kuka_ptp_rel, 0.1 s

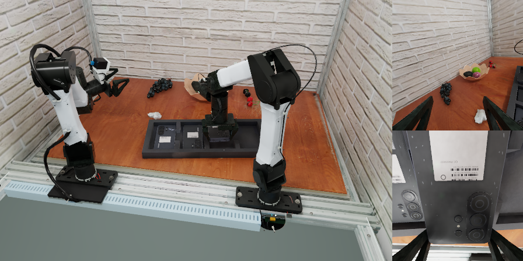R joints 40 95 63 -58 4 30, 225 -127 64, 4 -5 -100, 17 -98 6, 78. L joints 21 88 24 75 58 5, 359 288 224, 79 -61 10, -58 -78 -24, 76. Camera -601 -174 701, 80 13 -59, 16 -99 0

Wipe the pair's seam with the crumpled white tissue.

R: PTP_REL {A1 -0.07, A2 0.09, A3 0.06, A4 0.04, A5 -0.04, A6 0.01}
R: GRIP(37.9)
L: GRIP(76.8)
